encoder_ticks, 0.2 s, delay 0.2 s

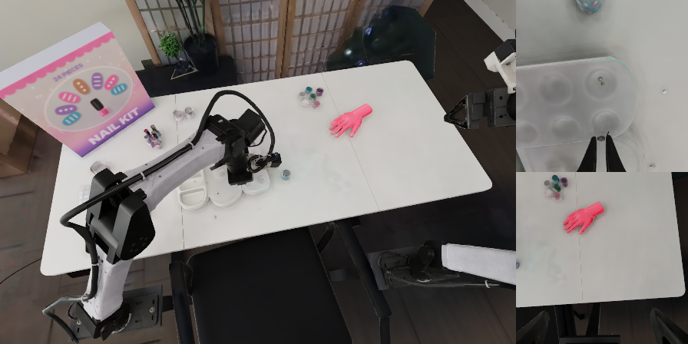R joints -14 76 100 -85 -6 -10, 269 -445 326, 49 0 -87, -2 -100 -1, 92. L joints -47 133 116 -67 7 42, 313 36 66, -1 -16 -99, -100 -1 1, 7. Camera 14 39 724, 43 -6 -90, -14 -99 0
1891,2918,3183,1078,1978,1929,92,1510,3564,3365,1289,2128,2530,7

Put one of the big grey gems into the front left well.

1891,2918,3183,1078,1978,1929,92,1507,3561,3335,1318,2127,2528,4
